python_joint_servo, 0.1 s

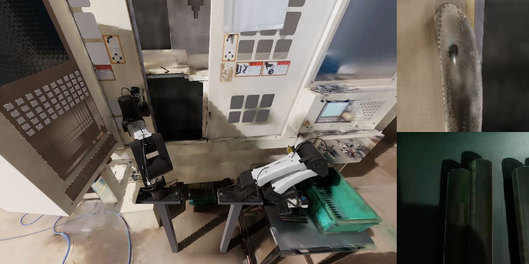R joints -89 140 15 76 6 7, -11 -482 14, -9 -65 -76, -99 13 0, 23. L joints 31 58 44 8 35 4, 344 295 465, 99 -6 -9, -6 -100 0, 12. Camera -408 -1 869, 78 1 -62, 1 -100 0
right.servo_j([-1.555, 2.443, 0.257, 1.319, 0.097, 0.117])
right.gripper.move(0.023)
left.servo_j([0.547, 1.013, 0.776, 0.132, 0.605, 0.062])
left.gripper.move(0.012)

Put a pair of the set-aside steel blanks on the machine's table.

right.servo_j([-1.556, 2.419, 0.245, 1.301, 0.093, 0.108])
right.gripper.move(0.000)
left.servo_j([0.588, 1.026, 0.789, 0.128, 0.521, 0.049])
left.gripper.move(0.000)
